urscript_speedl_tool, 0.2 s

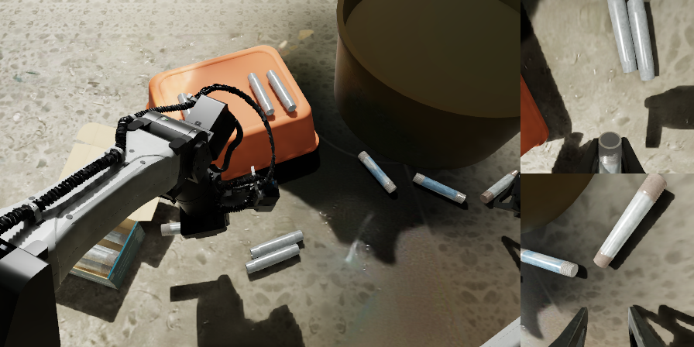R 456 659 328, -18 95 27, 91 26 -33, 38. L -66 624 278, 16 99 2, 13 0 -99, 20. Camera 720, 1 86 51, 100 -1 0

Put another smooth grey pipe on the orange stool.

speedl(in_tool([-0.045, -0.033, -0.011, 0.02, -0.07, -0.34]), a=5) # right
rq_move(150) # right
speedl(in_tool([-0.117, -0.017, -0.038, -0.03, -0.01, 0.18]), a=5) # left
rq_move(255) # left
